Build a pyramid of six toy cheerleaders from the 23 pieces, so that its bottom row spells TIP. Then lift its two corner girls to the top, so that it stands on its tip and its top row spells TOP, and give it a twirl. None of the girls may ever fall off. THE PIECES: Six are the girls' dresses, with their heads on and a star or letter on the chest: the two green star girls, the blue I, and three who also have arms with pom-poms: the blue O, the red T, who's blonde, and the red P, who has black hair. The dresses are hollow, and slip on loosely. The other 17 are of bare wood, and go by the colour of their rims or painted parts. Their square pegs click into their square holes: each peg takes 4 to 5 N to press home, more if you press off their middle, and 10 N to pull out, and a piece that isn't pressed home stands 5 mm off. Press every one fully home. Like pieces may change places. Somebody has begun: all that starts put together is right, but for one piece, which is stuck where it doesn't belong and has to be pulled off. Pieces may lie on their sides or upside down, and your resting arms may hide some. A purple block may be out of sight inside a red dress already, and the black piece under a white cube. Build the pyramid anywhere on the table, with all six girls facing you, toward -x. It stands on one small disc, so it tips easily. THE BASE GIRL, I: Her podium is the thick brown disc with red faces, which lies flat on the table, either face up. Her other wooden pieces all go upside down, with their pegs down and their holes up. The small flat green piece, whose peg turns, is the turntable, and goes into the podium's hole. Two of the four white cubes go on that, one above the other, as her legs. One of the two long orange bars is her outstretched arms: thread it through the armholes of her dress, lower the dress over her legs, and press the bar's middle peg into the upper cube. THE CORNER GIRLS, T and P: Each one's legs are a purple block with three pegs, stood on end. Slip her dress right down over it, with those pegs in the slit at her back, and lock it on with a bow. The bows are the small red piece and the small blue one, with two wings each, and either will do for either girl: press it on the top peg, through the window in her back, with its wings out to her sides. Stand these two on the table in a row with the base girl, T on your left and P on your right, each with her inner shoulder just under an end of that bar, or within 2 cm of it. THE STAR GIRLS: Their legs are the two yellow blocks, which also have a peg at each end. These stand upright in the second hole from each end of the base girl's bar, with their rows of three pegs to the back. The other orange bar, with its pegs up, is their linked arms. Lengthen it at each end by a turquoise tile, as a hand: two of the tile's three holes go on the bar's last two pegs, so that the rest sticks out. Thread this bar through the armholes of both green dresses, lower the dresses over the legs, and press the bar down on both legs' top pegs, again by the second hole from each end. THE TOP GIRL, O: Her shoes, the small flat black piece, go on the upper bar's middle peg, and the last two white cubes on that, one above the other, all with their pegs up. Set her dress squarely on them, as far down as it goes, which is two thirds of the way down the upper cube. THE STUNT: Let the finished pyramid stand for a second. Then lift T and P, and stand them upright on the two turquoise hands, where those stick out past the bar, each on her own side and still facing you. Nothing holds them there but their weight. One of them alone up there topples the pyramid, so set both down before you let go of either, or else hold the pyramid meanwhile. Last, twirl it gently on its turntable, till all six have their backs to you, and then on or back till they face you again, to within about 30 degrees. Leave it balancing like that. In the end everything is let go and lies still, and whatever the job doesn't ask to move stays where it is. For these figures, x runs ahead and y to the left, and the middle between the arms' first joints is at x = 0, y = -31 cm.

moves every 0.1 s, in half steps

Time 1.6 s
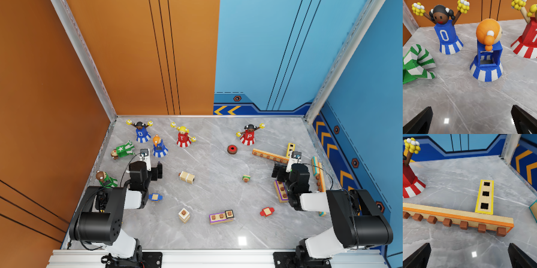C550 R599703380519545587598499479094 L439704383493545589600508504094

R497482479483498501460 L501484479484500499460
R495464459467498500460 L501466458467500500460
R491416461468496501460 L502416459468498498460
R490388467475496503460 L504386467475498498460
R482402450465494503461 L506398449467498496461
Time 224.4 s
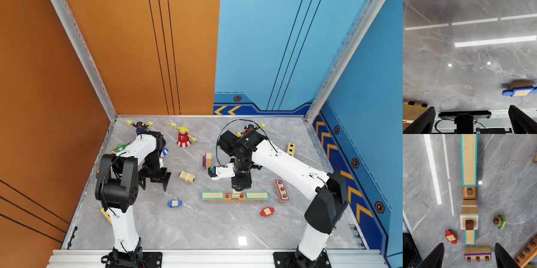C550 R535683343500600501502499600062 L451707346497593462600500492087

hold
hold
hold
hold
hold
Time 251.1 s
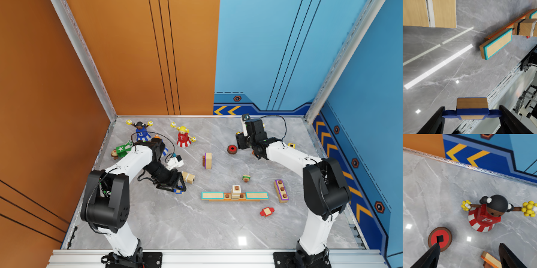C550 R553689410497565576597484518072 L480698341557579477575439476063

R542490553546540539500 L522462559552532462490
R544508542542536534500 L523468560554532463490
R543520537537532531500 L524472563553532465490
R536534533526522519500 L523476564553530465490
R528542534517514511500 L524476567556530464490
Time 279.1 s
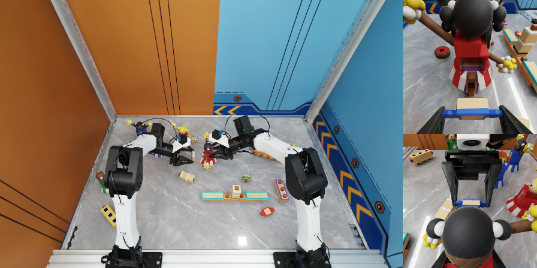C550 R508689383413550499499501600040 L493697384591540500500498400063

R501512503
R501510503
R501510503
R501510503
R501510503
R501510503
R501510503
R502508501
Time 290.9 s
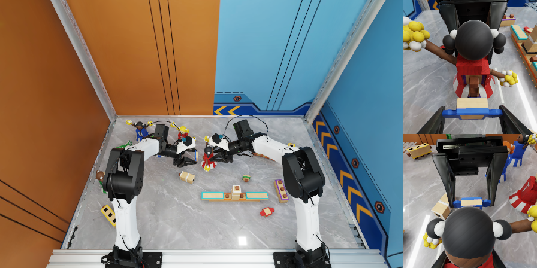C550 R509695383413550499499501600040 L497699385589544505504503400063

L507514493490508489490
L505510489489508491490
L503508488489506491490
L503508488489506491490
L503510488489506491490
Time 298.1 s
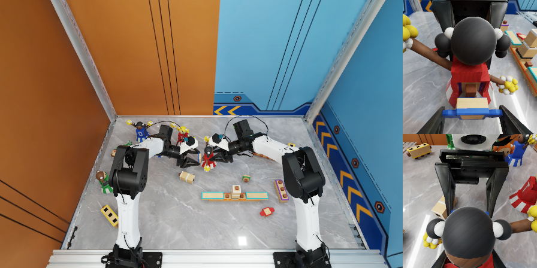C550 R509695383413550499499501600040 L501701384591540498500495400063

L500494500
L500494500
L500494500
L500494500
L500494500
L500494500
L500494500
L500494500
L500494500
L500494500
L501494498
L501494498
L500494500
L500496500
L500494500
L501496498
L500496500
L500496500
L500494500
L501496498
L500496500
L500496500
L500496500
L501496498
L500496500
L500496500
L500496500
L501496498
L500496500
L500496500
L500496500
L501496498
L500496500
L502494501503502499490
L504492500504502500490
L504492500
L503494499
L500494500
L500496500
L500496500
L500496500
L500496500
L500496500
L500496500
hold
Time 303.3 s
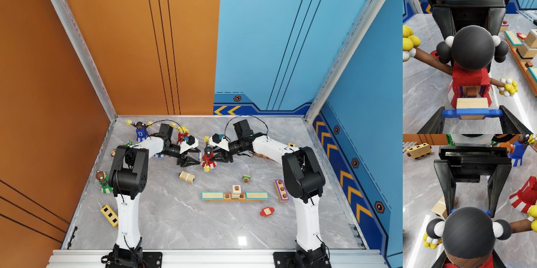C550 R509695383413550499499501600040 L501699384591541498499498400063

L509500501
L512502500
L511502502
L511502502
L512502500
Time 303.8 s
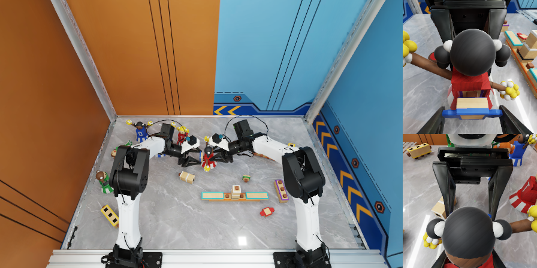C550 R509695383413550499499501600040 L503699384591541498499498400063

L513502499
L515502495
L513502494
L510504492
L510504492
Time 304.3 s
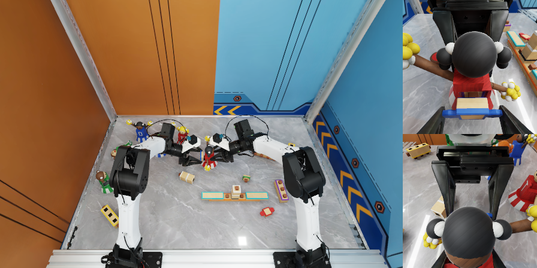C550 R509695384413550499499501600040 L503699385591542499499498400063

L508504491
L508506491
L508506491
L508506491
L508504491
L508504491
L508506491
L508504491
L508506491
L508506491
L508504491
L508506491
L508506491
L508506491
L508506491
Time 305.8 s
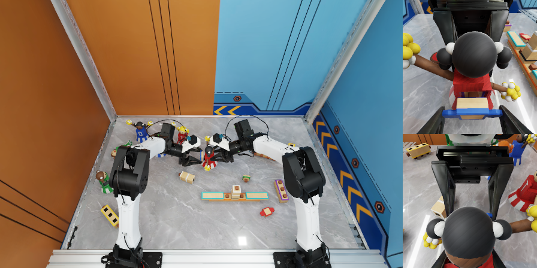C550 R509695384413550499499501600040 L503699385591541499500499400063

L508504491
L508504491
L507504493
L507504493
L508504491
L507504493
L507504493
L507506493
L505506492
L505508492
L505508492
L504510490
L504512490
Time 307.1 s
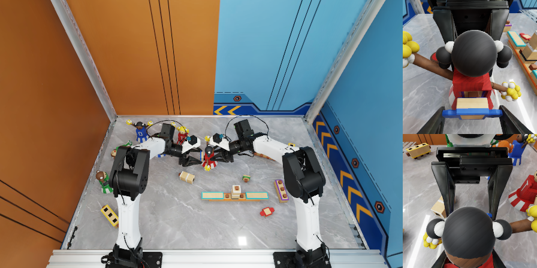C550 R509695384413550499499501600040 L503699385591541500500498400063

L505510492
L505508492
L505508492
L505508492
L505508492
L504506493
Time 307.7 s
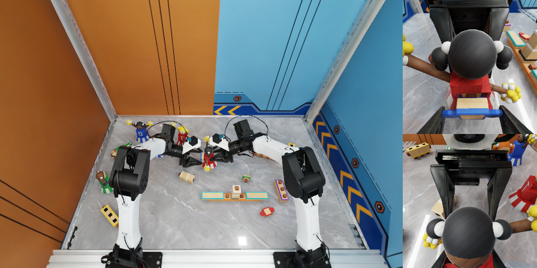C550 R509695383414550499499501600040 L504700384591541499500498400063

L502506497
R503498502 L499506497
R503498502 L499506497
R503498502 L499504497
R503498502 L499506497
R503498502 L499506497
R503498502 L499506497
R503498502 L499506497
R503498502 L499506497
R503498502 L499504497
R503498502 L499504497
L499504497
L499504497
L499504497
L499504497
L499504497
L499504497
L499504497
L499506497
R493496496499498502490 L506502494498504496490
R487492491501496503490 L515500491498506496490
R487492491 L515500491498506496490
R482490491501494506490 L521498490499506494490
R477488488501494506490 L525498487497508493490
R474486486503492507490 L530496486497510493490
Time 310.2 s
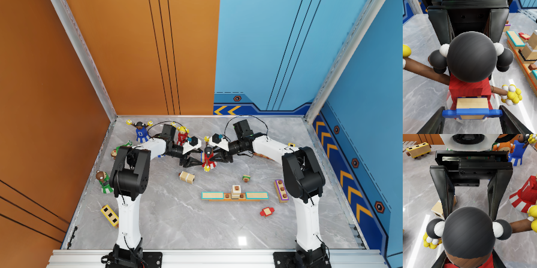C550 R509695383414550499499501600040 L504700384591541499499499400063

R469484482502490508490 L534494484498510492490
R465482480504488509490 L540494483498512492490
R462482481504488509490 L541492481498512492490
R462482481504488509490 L537494483498512492490
R462482481504488509490 L537494483498512492490
R462482481504488509490 L537494483500512493490
R464482482504488509490 L535494482500512493490
R464482482504488509490 L537494483500512493490
R464482482504488509490 L535494482498512492490
R462482481504488509490 L535494482498512492490
R462482481504488509490 L537494483498512492490
R464482482504488509490 L537494483498512492490
R462482481504488509490 L537494483498512492490
R472486484503492507490 L527496487500510493490
R477490488501494506490 L524496489499508494490
R482494491502494504490 L520498491499506494490
R482494491502494504490 L520498491499506494490
R487496491501496503490 L514500492499504497490
R492498495 L509500496
R495502497500500500490 L506502499499502497490
R498504499 L502502501498500499490
R498504499
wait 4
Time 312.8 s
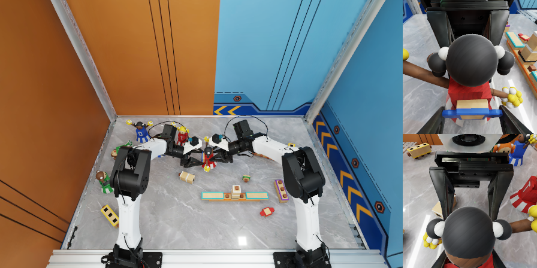C550 R509695383413550498499501600040 L505700383591541498499498400063

hold
R504504500497502498490 L496506502499500502490
R510506504 L491510506499498502490
R512506503495504497490 L487514509500496504490
R516508505496504495490 L485516509498496506490
R517510506496506495490 L482520510497494508490
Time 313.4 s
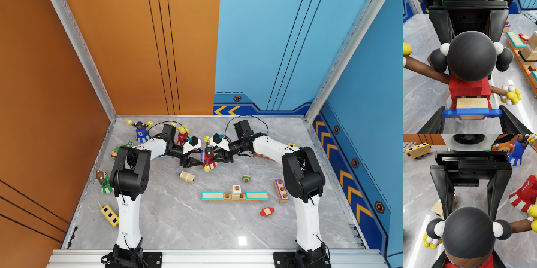C550 R509695383413550499499501600040 L504700384591541499500498400063

R520510506494506494490 L478524512497492508490
R518512505494506494490 L478526512496492510490
R517510504494506494490 L482526510496494510490
R517510504494506494490 L482524510496494510490
R517510504494506494490 L482524510496494510490
R517510504494506494490 L482524510498494511490
R517510504494506494490 L482526510498494511490
R517510504494506494490 L482526510496494510490
R515510502494504494490 L482524510496494510490
R514510504496504495490 L482526510498494511490
R512510503496504495490 L482526510498492511490
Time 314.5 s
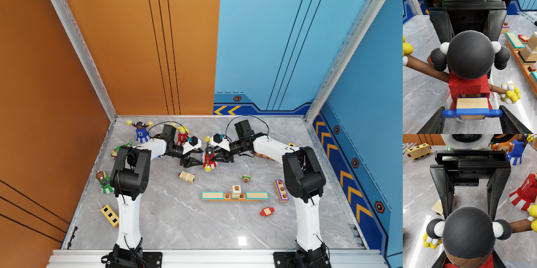C550 R510695384413550499500502600040 L505700384592540498499498400063

R511510502497504493490 L481526511497492512490
R511510502497504493490 L480526509497492512490
R508510503497504493490 L480526509497494512490
R508510503497504493490 L480526509497494512490
R508510503497504493490 L480526509495494511490
R508510503497504493490 L480526509497492512490
R508510503497504493490 L480526509498492511490
R508510503497504493490 L480526509497492512490
R508510503497504493490 L480526509497494512490
R507508500499502494490 L480526509497494512490
R507508500498502496490 L480526509497492512490
R506506502 L480526509497492512490
R506506502 L480526509495492511490
R506506502 L480526509497494512490
R506506502 L480526509497494512490
R506506502 L480526509497494512490
R503506502 L486520508497494508490
R501504503 L491516506498496506490
R499504502 L490518505497496505490
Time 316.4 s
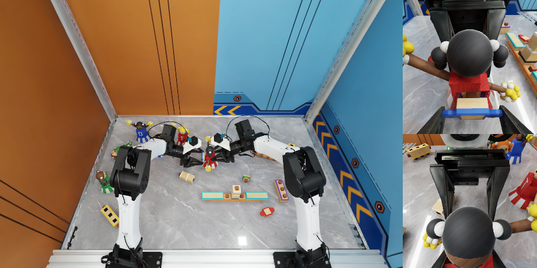C550 R510695384413550499500503600040 L505700384592540499499498400063

R497504501500500500490 L495514504498498503490
R496504500 L498510503497500501490
R494504498 L498508503
R494504498 L495508504
R494504498 L497508505
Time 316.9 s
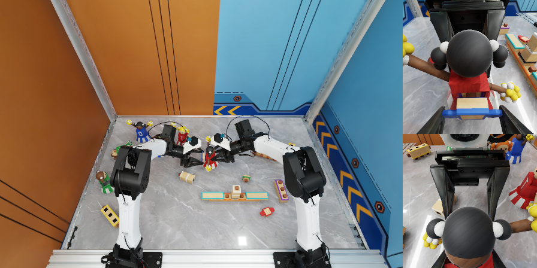C550 R510695384413550499500503600040 L505700384592538498499498400063

R494504501 L500508504
R496504500 L501508506
R496504500 L502508504
R496504500 L502508504
R496504500 L500508504
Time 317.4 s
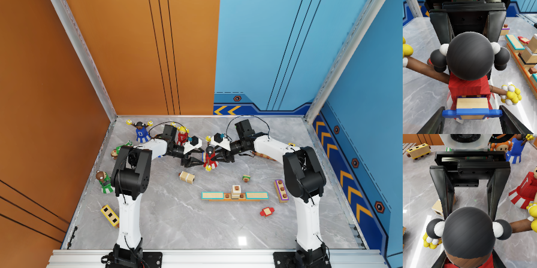C550 R510695384413550499500503600040 L506700384592538498499497400063

R494504498 L500508504
R496504500 L500508504
R496504500 L500508504
R496504500 L500508504
R496504500 L500508504
R496504500 L500508504
R496504500 L498508503
R496504500 L498508503
R496504500 L498508503
R496504500 L498508503
R496502500 L498508503
R496504500 L498508503
R496504500 L498508503
R497502501 L498508503
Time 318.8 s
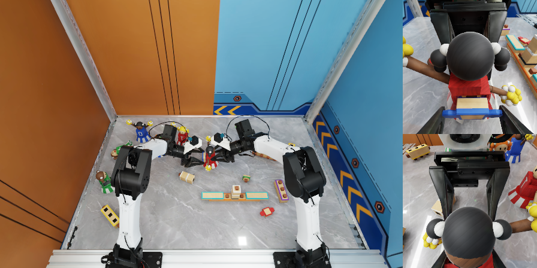C550 R510695384414550499501504600040 L506700384592538498499497400063

R497504501 L498508503
R497504501 L499508502
R497502498 L499508502
R497502498 L499506502
R497504498 L499506502
R497504498 L499508502
R497502498 L499508502
R498502499 L499508502
R498502499 L499508502
R497504498 L499508502
R479488492506492506490 L512498496503504499490
R465474487510488511490 L524490492505508496490
R469474490510488511490 L524490492505508496490
